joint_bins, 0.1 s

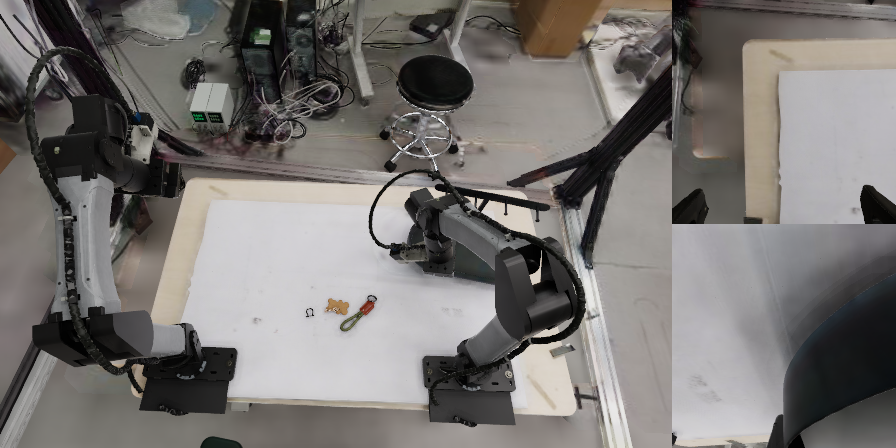R joints 22 93 58 -64 14 -55, 228 -262 54, -6 -29 -96, 98 -20 1, 2. L joints 12 78 98 -83 6 11, 280 350 297, 46 -1 -89, -1 -100 1, 92. Camera -159 -2 933, 50 0 -87, 3 -100 2

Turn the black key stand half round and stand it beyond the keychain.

126 136 138 123 124 143 0 112 124 119 135 124 120 228
